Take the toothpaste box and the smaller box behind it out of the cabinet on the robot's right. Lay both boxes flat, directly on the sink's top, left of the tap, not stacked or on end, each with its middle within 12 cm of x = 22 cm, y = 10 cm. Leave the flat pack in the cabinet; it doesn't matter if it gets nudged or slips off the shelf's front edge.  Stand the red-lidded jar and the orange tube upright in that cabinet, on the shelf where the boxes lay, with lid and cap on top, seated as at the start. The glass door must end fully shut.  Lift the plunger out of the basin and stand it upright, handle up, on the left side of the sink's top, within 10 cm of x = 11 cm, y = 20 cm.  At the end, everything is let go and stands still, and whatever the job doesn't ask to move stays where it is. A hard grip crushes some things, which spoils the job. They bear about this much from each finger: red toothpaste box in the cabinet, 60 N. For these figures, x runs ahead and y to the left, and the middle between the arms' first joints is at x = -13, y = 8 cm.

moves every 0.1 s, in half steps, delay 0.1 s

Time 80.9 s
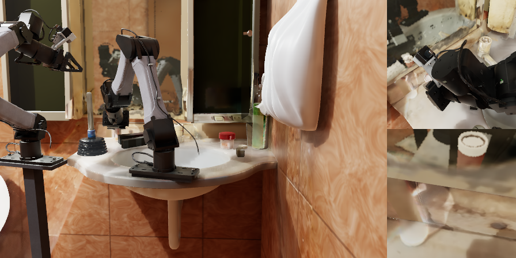C511 R422569599490557582599501511025 L399507553566543561567501426059

R501502498500500500494
R501502498500500500494
R501502498500500500504
hold
R501502498
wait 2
R501504498
hold
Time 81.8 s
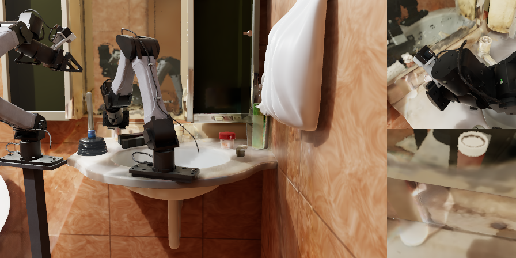C511 R422569599490557582599501511025 L399507553566543561567501426059

hold
hold
hold
hold
